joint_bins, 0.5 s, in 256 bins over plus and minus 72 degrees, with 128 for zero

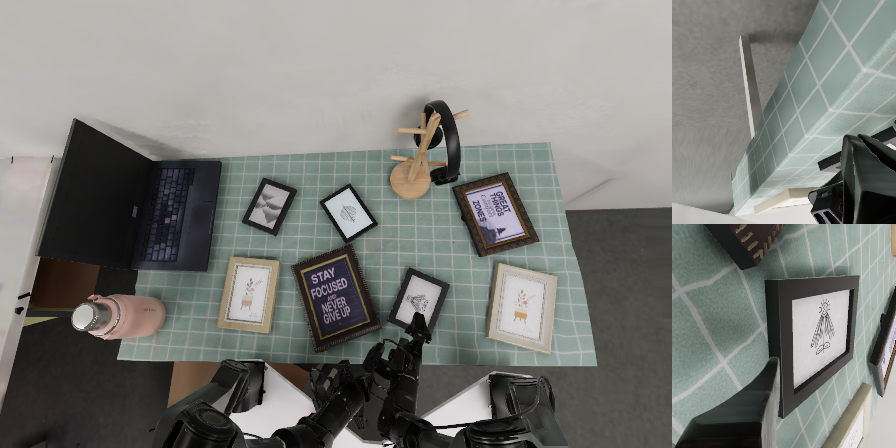R joints 100 110 -37 -56 62 77, 123 -94 75, 74 -20 -65, 60 -26 76, 96. L joints -112 101 -27 88 32 62, 13 5 57, 37 -47 -81, 92 32 23, 0. Camera 153 8 893, 27 10 -96, 4 -100 -9

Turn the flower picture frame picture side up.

128 128 128 128 128 128 248 128 128 128 128 128 128 0
